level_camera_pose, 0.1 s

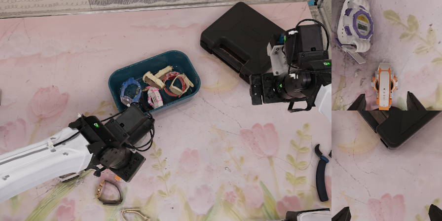R 246 661 363, -4 91 40, 99 0 10, 88. L -110 751 209, 8 99 12, 81 0 -59, 45. Camera 813, -2 91 42, 100 2 0
R561665341496591540599500510088 L472688302508599512581500441045

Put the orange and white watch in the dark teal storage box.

R561665341496591540599500510089 L472695302508599511580500440044
